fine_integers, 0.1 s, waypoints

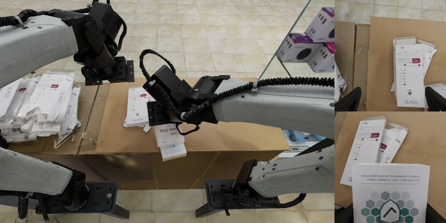R 223 -13 114, 52 22 -82, 22 -97 -12, 81. L 317 147 165, 41 -1 -91, 7 -100 4, 93. Camera -85 -5 555, 58 -3 -82, -2 -100 2
22321,-1290,11362,-28242,-2584,-8451,8097,31725,14683,16513,30501,1154,6468,9342

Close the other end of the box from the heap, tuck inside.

22247,-1245,9680,-28018,-2497,-8633,7830,31779,14655,16581,30504,1307,6614,9373
